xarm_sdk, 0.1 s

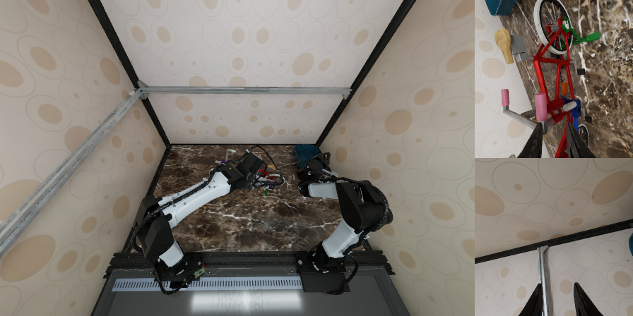R 428 -401 240, 61 -79 10, 30 11 -95, 32. L 324 -20 215, 56 -35 -75, -69 30 -66, 25. Camera -55 63 793, 65 -1 -76, -1 -100 1
right.set_servo_cartesian([427.9, -401.1, 240.2, -83.8, 17.5, -140.3])
right.set_gripper_position(297)
left.set_servo_cartesian([324.1, -19.7, 215.1, -138.9, -4.0, -117.1])
left.set_gripper_position(227)

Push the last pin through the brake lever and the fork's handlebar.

right.set_servo_cartesian([432.8, -410.1, 222.0, -85.0, 15.1, -140.6])
right.set_gripper_position(301)
left.set_servo_cartesian([329.4, -25.5, 224.4, -136.2, -4.9, -116.3])
left.set_gripper_position(225)
